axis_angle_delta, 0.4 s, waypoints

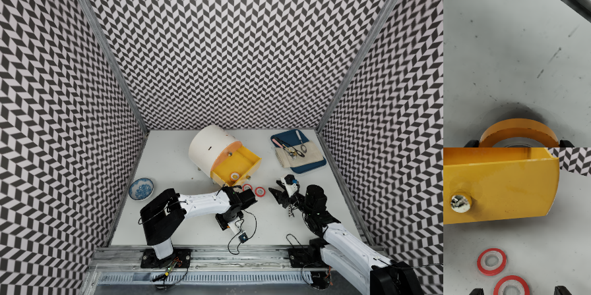R 263 -168 127, 71 63 -31, 65 -76 -3, 51. L 138 42 36, 1 0 -100, -52 86 0, 54. Camera -115 65 882, 63 1 -78, 0 -100 -1

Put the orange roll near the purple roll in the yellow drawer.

right gripper: 5.2
left position: 5.8 -5.1 16.3; rotation: -0.88 -0.19 0.44 24.3; gripper: 4.3
